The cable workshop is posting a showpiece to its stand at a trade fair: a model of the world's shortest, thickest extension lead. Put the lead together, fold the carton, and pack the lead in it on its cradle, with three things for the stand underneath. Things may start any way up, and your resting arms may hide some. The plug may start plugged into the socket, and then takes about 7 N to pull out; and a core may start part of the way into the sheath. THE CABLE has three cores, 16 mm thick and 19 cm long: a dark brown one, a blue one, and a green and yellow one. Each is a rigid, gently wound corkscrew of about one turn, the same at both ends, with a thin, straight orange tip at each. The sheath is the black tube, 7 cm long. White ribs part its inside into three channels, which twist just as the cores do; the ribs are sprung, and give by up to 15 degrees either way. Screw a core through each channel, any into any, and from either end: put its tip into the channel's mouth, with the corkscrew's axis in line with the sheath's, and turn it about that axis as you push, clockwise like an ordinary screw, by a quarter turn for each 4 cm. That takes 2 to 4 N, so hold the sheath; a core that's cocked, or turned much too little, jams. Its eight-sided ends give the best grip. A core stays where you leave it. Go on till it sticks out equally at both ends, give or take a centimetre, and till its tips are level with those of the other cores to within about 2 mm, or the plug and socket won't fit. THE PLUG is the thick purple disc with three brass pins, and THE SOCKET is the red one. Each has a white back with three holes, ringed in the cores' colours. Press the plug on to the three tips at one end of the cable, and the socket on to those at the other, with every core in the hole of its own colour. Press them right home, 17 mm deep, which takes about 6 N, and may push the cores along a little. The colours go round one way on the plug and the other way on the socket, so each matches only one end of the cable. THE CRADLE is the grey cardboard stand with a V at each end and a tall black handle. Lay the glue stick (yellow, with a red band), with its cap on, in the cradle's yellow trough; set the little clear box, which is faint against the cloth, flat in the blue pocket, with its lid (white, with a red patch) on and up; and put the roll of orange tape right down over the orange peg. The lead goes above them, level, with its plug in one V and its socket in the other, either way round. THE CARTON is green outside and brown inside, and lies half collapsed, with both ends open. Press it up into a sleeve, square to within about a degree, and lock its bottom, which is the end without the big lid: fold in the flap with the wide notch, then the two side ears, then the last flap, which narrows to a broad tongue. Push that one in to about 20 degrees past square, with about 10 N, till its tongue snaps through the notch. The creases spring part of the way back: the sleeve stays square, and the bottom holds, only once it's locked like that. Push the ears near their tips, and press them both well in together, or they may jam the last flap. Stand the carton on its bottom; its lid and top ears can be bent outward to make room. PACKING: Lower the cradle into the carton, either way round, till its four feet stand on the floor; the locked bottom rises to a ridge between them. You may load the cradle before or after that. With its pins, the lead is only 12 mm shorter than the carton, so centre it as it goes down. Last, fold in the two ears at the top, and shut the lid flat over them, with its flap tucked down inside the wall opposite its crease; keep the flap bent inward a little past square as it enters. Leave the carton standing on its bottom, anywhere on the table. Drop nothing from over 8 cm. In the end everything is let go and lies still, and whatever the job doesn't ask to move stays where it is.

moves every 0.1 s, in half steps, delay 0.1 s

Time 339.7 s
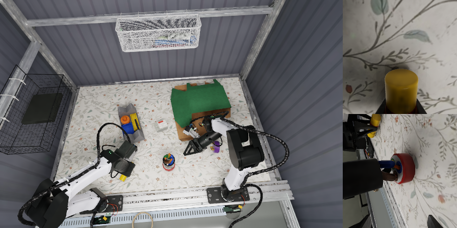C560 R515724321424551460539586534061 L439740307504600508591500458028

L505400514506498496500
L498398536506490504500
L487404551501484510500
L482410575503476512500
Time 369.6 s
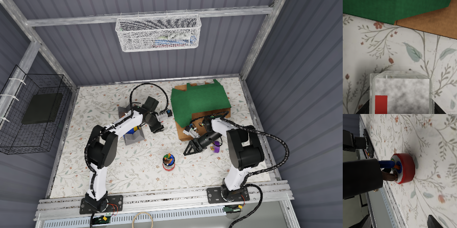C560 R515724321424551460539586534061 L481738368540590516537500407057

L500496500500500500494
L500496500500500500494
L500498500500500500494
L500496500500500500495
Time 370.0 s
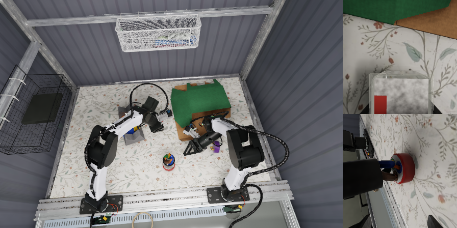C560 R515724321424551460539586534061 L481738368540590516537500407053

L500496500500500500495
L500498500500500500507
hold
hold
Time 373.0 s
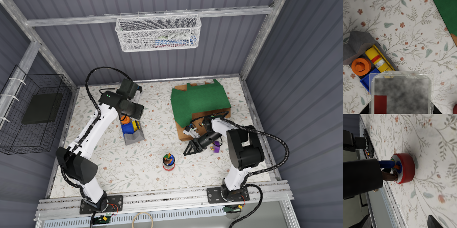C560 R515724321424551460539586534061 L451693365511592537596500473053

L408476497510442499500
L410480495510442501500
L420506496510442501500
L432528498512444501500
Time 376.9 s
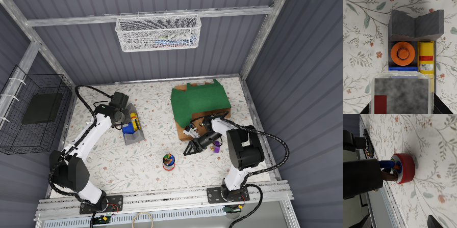C560 R515724321424551460539586534061 L431710364487591540595500531053

L504544494502496502500
L510554495
L512538501
L514536503
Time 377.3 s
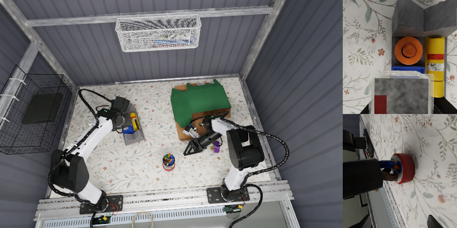C560 R515724321424551460539586534061 L430718362485591539594502533053

L514532507504498500500
L512532503
L512532501
L510534501
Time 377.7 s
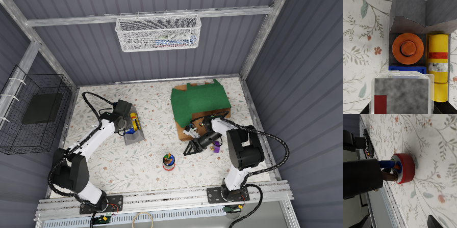C560 R515724321424551460539586534061 L431721362485590541594501534053

L508536500
L508534500
L510532501
L510532501
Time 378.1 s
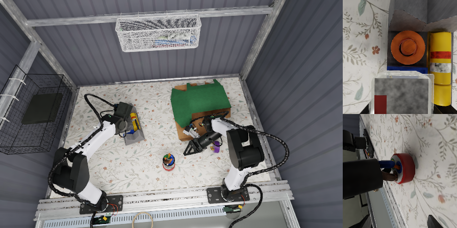C560 R515724321424551460539586534061 L431724362485589542594500534053

L508530498494502502500
L508526498494502504500
L508520498494502502500
L508516496494502500500
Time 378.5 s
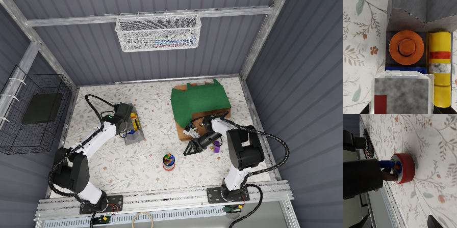C560 R515724321424551460539586534061 L432724362485589543594500534053

L506516496494502500500
L506516496494502500500
L508516496494502500500
L508516496494504500500
L508516496494502500500
L508516496494502500500
L508516496494504500500
L508516496494502500500
L508516496494502500500
L508516496494502500500
L506516496494502500500
L506516496494502500500
L506516496494502500500
L510516497494502500500
L512516495494502500500
L514516495494502500500
L514514493494502500500
L512514495494502500500
L508514494494500500500
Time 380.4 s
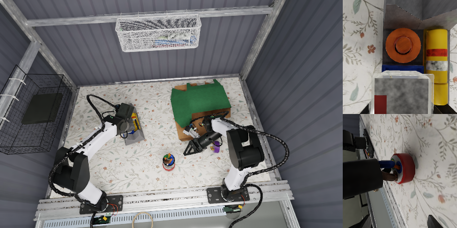C560 R515724321424551460539586534061 L433725361485589543594500533053

L506514496494500500500
L506514496494500502500
L504514496494502502500
L504512496494502502500
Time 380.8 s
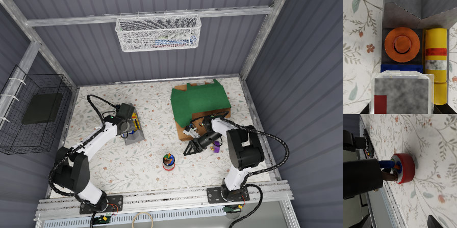C560 R515724321424551460539586534061 L434725361485589542594500533053

L504510496
L504512496
L504512496
L504512496
L504512496
L504512496
L502508496
L502504498
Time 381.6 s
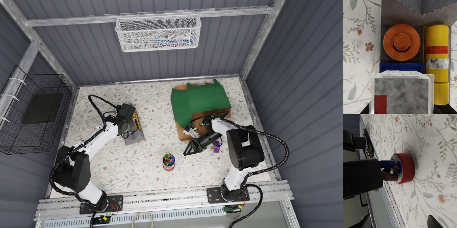C560 R515724321424551460539586534061 L434727361485590540594501533053

hold
L502496502
L502496502
L502496502
L502496502
L504496502
L502496504
L502496504
L502496504
L502496506
L502496506
L502496506
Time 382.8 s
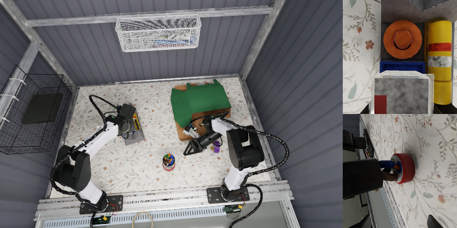C560 R515724321424551460539586534061 L434727361485590540594502533053

L502496506
L500498506
L500498506
L500498504
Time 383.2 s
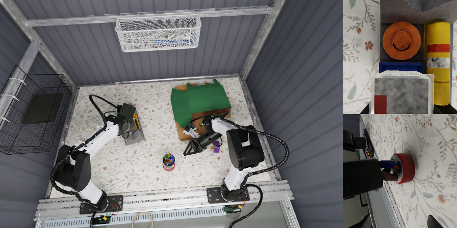C560 R515724321424551460539586534061 L434727361485590540594502533053

L502498504
L502496504
L502498504
L500496504
L500496504
L502498504
L502498504
L502496504
L500496504
L500498504
L500502504
L498506504
L498510502
L500516500
L500518500
L498522498
L498524498
L498526498
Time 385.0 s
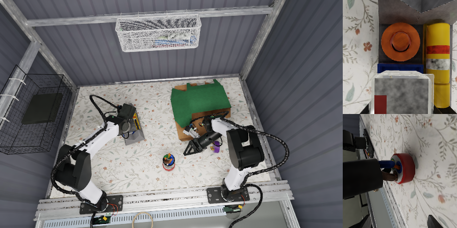C560 R515724321424551460539586534061 L434728361485590540594501533053

L500524496498500498500
L500522494
L500518494
L498516494
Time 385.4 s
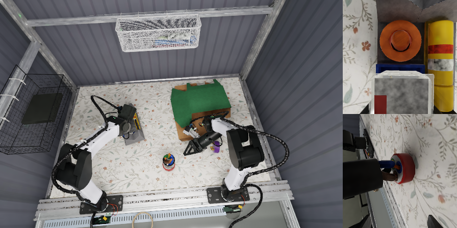C560 R515724321424551460539586534061 L434729361485590540594501533053

L498514494
L498514494
L498514494
L498512494
L498512494
L498512496
L498512496
L498512496
L498512496
L498512496
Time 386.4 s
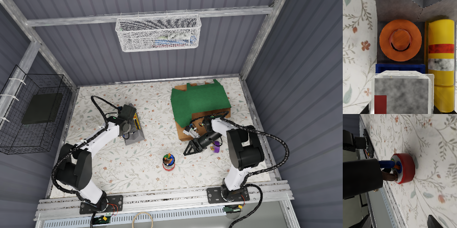C560 R515724321424551460539586534061 L434729361485590540595501533053

L498512496
L498508496
L498504500
hold
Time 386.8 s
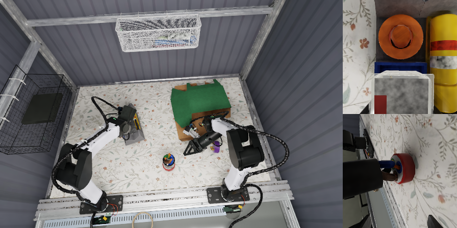C560 R515724321424551460539586534061 L434731361486591540595501532053

hold
L498502500498500500514
L496502500498500500509
hold
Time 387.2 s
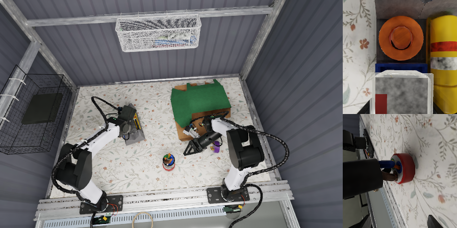C560 R515724321424551460539586534061 L434731361486591540594500533064

hold
hold
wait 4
L500472502502500500500
L500446506
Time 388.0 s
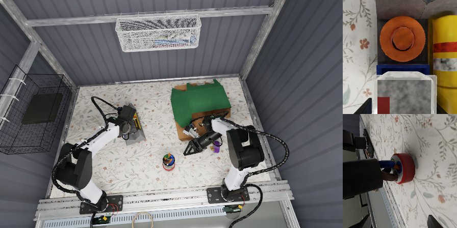C560 R515724321424551460539586534061 L434731360486591539595501532062

L498416508
L495394510506500498500
L490384501
L484376491502502496500
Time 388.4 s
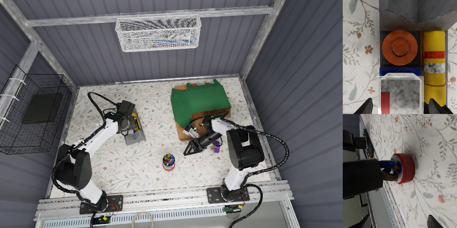C560 R515724321424551460539586534061 L434721363486591539595501533062

L487390487
L489408485
L493442482
L495464484
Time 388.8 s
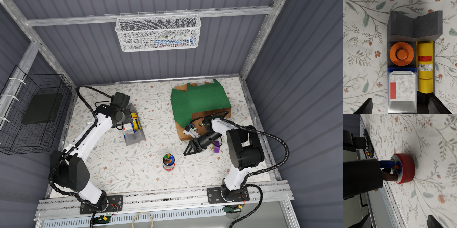C560 R515724321424551460539586534061 L432709363487591540595499532062

L497478488500500502500
L496484492
L498488496
L498486498
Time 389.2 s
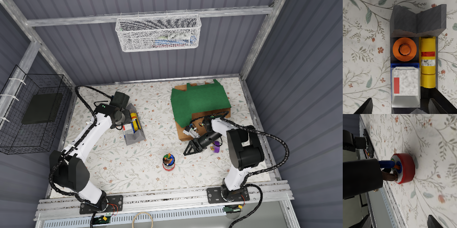C560 R515724321424551460539586534061 L432709362487592537595501532062

L498486498
L498486498
L498486498
L498486498
L498486498
L498486500
L500488500
